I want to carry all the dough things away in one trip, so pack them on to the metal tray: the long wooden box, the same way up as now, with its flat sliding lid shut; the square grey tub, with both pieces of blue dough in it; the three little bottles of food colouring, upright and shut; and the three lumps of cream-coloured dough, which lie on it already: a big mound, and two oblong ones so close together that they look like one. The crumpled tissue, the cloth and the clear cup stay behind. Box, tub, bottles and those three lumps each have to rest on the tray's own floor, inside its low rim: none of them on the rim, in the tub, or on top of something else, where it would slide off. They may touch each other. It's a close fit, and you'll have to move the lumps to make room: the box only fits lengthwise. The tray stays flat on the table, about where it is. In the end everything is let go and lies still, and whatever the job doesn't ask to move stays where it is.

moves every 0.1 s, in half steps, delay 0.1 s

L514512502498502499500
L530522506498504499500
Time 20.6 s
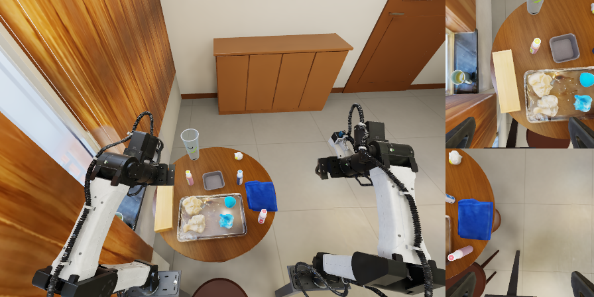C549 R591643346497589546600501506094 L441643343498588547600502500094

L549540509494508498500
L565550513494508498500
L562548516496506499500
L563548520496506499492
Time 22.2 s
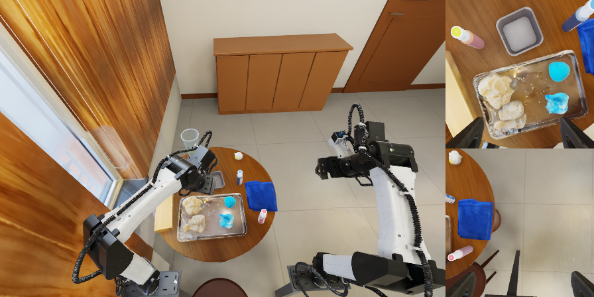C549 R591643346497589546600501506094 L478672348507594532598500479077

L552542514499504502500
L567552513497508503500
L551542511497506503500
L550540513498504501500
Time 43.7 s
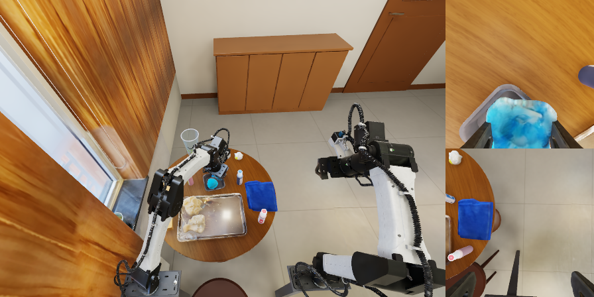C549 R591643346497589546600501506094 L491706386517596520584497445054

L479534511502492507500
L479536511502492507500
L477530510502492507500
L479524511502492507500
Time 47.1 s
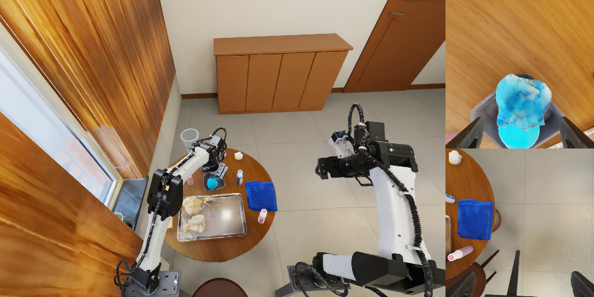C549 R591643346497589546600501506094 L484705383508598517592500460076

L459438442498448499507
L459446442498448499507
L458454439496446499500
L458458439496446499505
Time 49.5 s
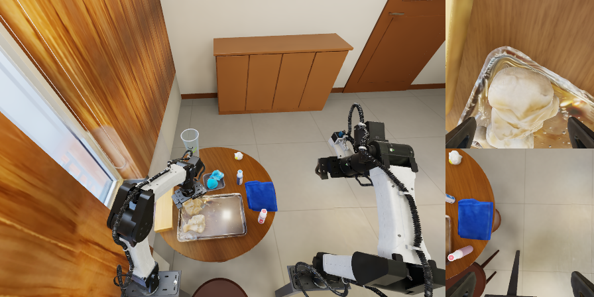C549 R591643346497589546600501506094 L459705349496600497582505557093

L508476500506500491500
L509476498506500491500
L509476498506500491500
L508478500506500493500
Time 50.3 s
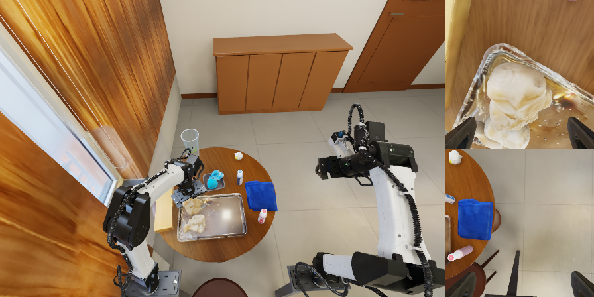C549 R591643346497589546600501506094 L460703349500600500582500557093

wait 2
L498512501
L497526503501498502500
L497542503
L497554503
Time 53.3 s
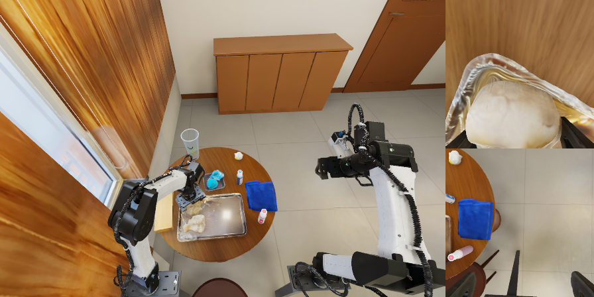C549 R591643346497589546600501506094 L460714349500600500581500558073

L498500499500500500507
L498482499
L498464499
L500432494500504500500
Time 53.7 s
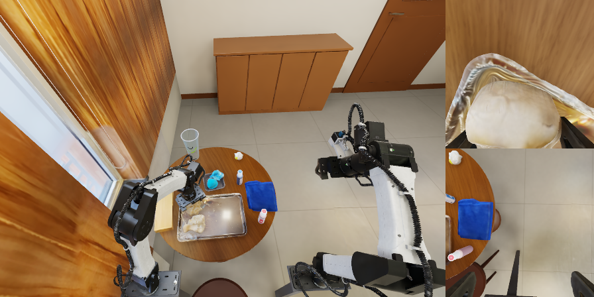C549 R591643346497589546600501506094 L460713349500600500581500558073

L501400490
L512388470502518499500
L520386445505530495500
L527408420503544497500
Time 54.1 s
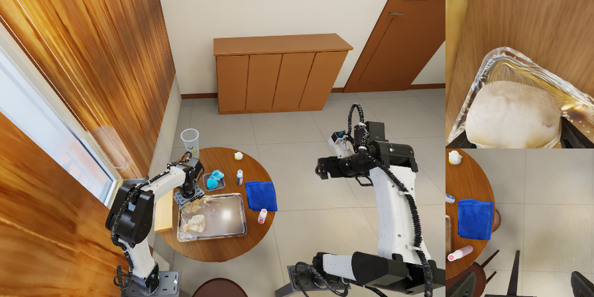C549 R591643346497589546600501506094 L459704347498600500583502556073

L537434406501554496500
L541466405497560497500
L542482412496560499500
L553486431499560498500
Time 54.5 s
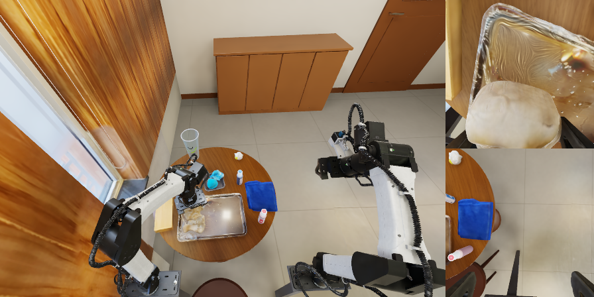C549 R591643346497589546600501506094 L464698334497600500594503534073

L562488444500560494500
L572490461502558494500
L579496473502558492500
L588506488500558492500
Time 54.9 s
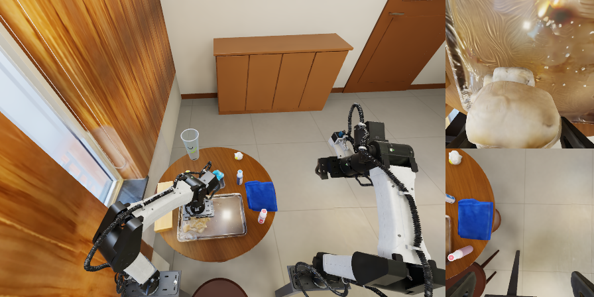C549 R591643346497589546600501506094 L473699326496600499600504507073

L597512502502556492500
L587504514505544489500
L578506518506536485500
L566508517506530485500
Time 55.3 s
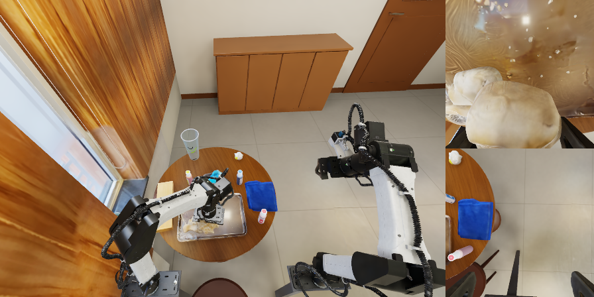C549 R591643346497589546600501506094 L482704325494600498599505486073

L562514516505526487500
L559508511505522487500
L551504511506518485500
L543502511506514485500
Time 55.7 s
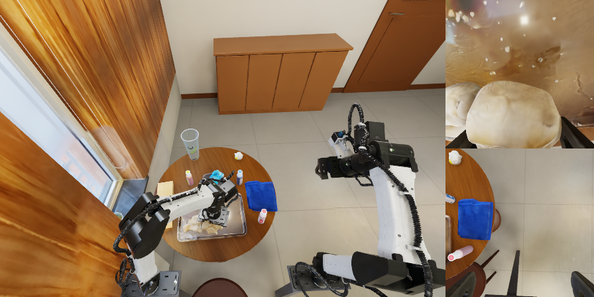C549 R591643346497589546600501506094 L485709326494600497598505479073

L537502510505512487500
L531506506503510488500
L528510503503510490500
L525512500503510490500
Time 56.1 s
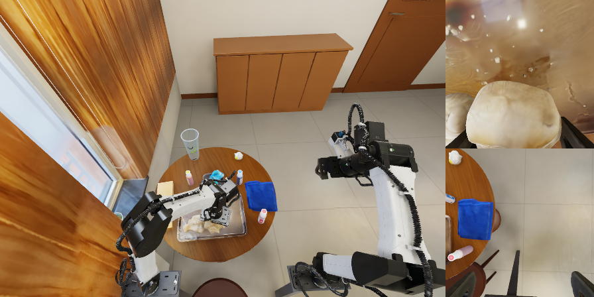C549 R591643346497589546600501506094 L487711328496600500597504478073

L521514497500508492500
L520510495500508492500
L522504495500508492500
L521498497500508492500
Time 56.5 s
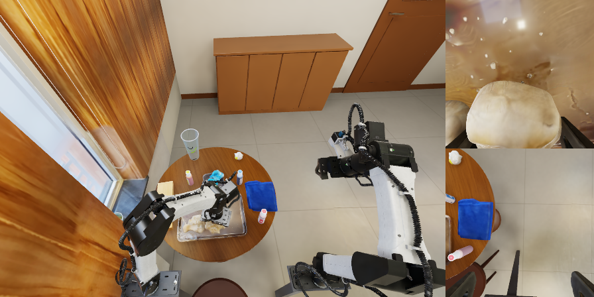C549 R591643346497589546600501506094 L487713328496600500597504478073

L522496495500508492500
L520496495500508492500
L520496495500508492500
L520496495500508494500
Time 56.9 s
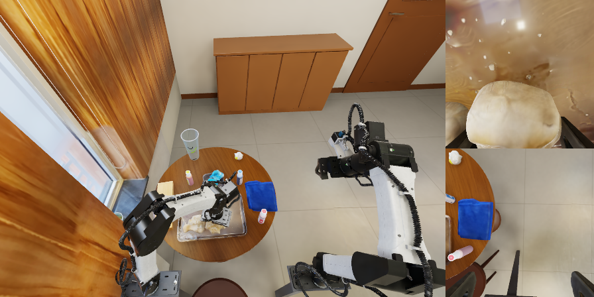C549 R591643346497589546600501506094 L488713328497600500597503477073

L516496494500506494500
L512496495499504496500
L507496498
L504496499
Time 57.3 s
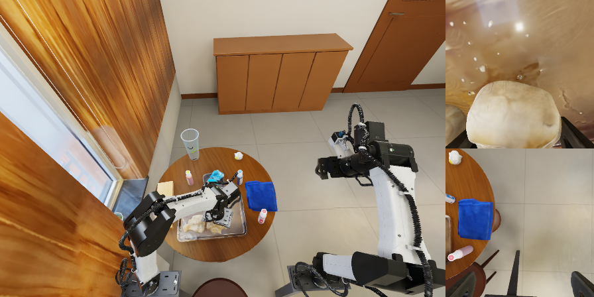C549 R591643346497589546600501506094 L489713328498600501597502474073

L504496499
L502496501
hold
hold
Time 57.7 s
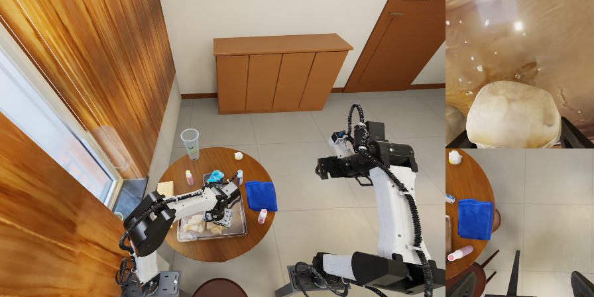C549 R591643346497589546600501506094 L490713327499600500597501474073

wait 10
L492496498
L482496497
L474496495
L467498491
L463498490
L462500494
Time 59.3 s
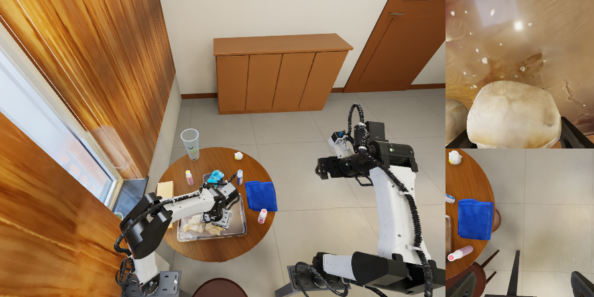C549 R591643346497589546600501506094 L487712326499600500596501473073

L472500497
L484500500
L490506499
L492508500
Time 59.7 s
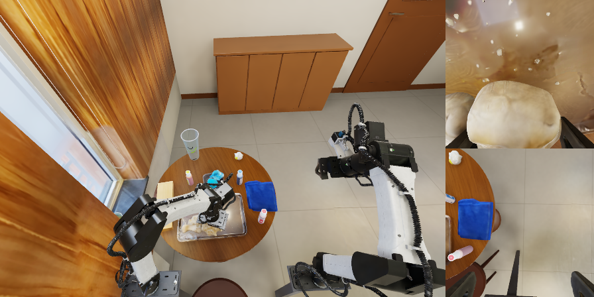C549 R591643346497589546600501506094 L484712326499600501596501473073

L492512500
L492514500
L490512499
L490510499
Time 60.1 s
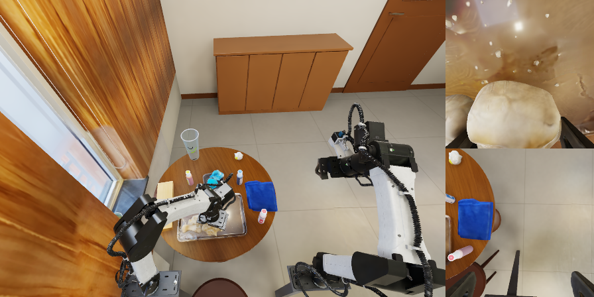C549 R591643346497589546600501506094 L485713326499600501596501473073

L490510499
L490510499
L490510499499498504514
L492506498499500504514
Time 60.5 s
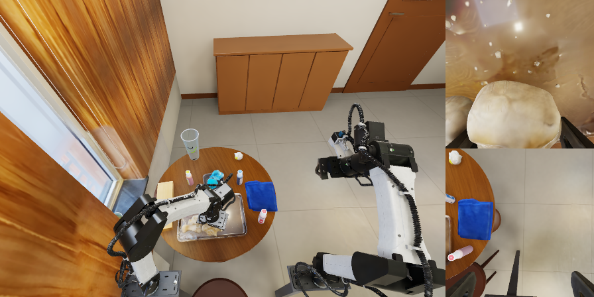C549 R591643346497589546600501506094 L484713326500600501596500473078

L492506498499500504509
L492506498
L492506498
L494504498
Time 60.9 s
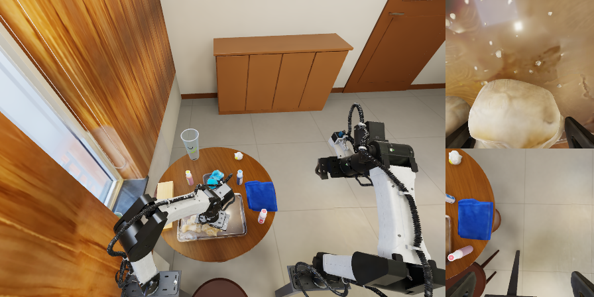C549 R591643346497589546600501506094 L484713325500600501596501473087

L496492499
L496482499
L496470499
L496456499
L498428499
L498406501
L505398514504502499500
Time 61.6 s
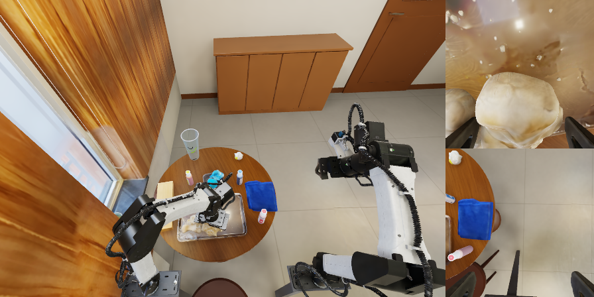C549 R591643346497589546600501506094 L484708326499600500596501473087

L507404520506504500500
L515422537511508499495
L522438551516512500495
L526450560518514501494
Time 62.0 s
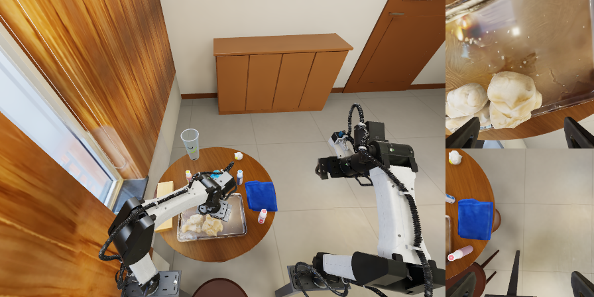C549 R591643346497589546600501506094 L488695331504600506596498471082

L531466572520516501494
L536480577520518501494
L539486582523518500494
L547484591526518496494
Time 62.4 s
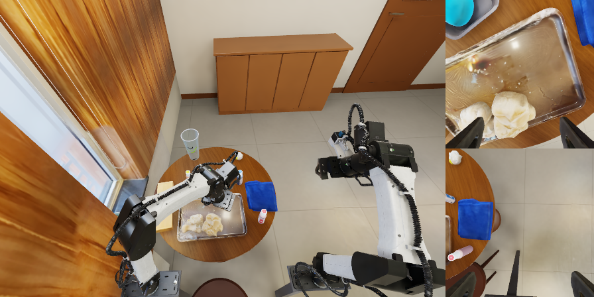C549 R591643346497589546600501506094 L493691341507599514593499463074

L553480598529518491494
L560480604532518490494
L562482605532520488494
L564482605532520488494
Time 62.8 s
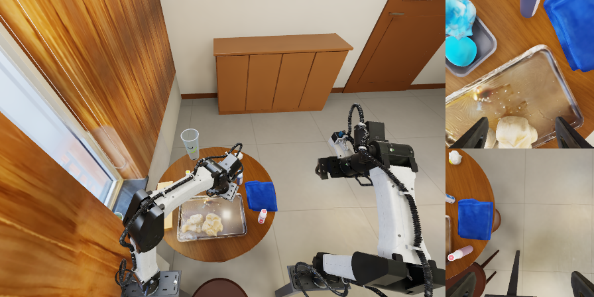C549 R591643346497589546600501506094 L499689353513596523589499455066

L562482603530518487494
L551484581526514488494
L547488572521512489494
L546490563520510489495
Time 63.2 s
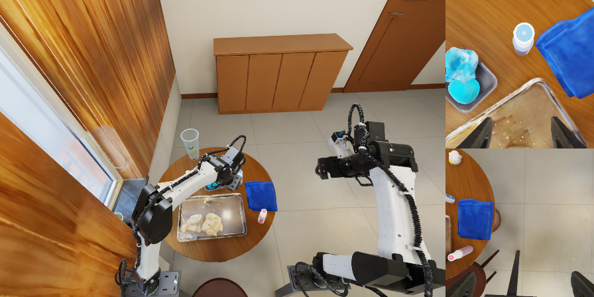C549 R591643346497589546600501506094 L505689363518593531586500449057

L549490566520510489500
L547492560518508488500
L541492550515508489500
L537496541513506489500
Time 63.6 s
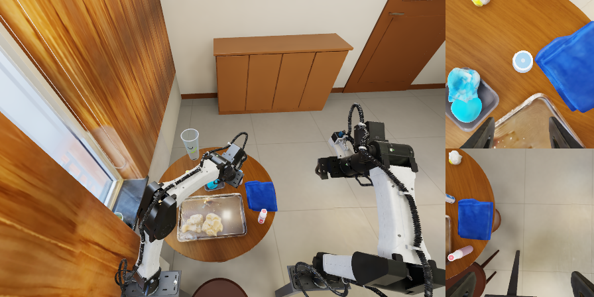C549 R591643346497589546600501506094 L508689369521591535584501446055

L534500536511504490500
L533504533509502490500
L533510531506502491500
L531510533506502491500
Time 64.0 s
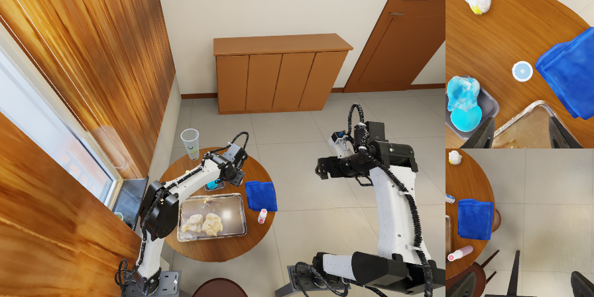C549 R591643346497589546600501506094 L509691371522591536583502445055

L533508533508502492500
L531500531509502490500
L530494526509502490500
L529490524509502490500
